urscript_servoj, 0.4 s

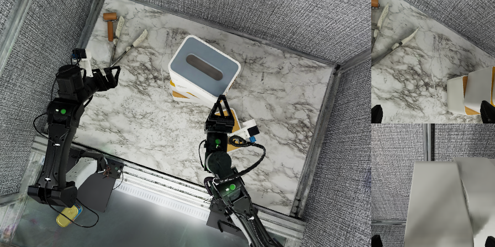R joints 49 71 74 -3 34 91, 330 -79 440, 97 23 -2, -2 1 -100, 93. L joints 10 68 68 -39 16 -25, 352 320 275, 77 -14 -62, 23 -85 48, 93. Camera 167 -29 1199, 10 3 -99, 31 -95 0
servoj([0.8515, 1.2383, 1.2851, -0.0607, 0.6009, 1.5893]) # right
rq_move(3) # right
servoj([0.1794, 1.1941, 1.1863, -0.6856, 0.2736, -0.4374]) # left
rq_move(1) # left

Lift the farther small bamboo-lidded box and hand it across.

servoj([0.9852, 1.1063, 1.2129, -0.1552, 0.7275, 1.5636]) # right
rq_move(0) # right
servoj([0.1034, 1.1337, 1.0773, -0.5392, 0.3683, -0.5879]) # left
rq_move(0) # left
